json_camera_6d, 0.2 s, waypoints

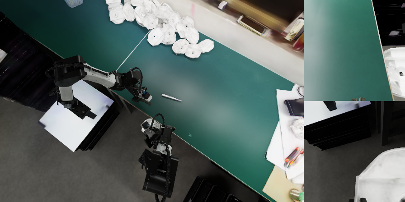R -40 194 980, -60 -17 78, 70 -59 41, 5. L -16 14 949, 69 65 32, -61 76 -23, 3. Camera 970, -1 -29 -96
{"right": {"position": [-0.040, 0.194, 0.980], "rotation": [-0.388, -0.790, -0.475, 0.700, -0.588, 0.406], "gripper": 0.005}, "left": {"position": [-0.016, 0.014, 0.949], "rotation": [0.391, 0.034, -0.920, -0.610, 0.758, -0.231], "gripper": 0.003}}

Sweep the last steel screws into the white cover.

{"right": {"position": [-0.040, 0.195, 0.980], "rotation": [-0.394, -0.791, -0.469, 0.698, -0.589, 0.408], "gripper": 0.000}, "left": {"position": [-0.021, 0.019, 0.949], "rotation": [0.387, 0.041, -0.921, -0.636, 0.735, -0.234], "gripper": 0.002}}
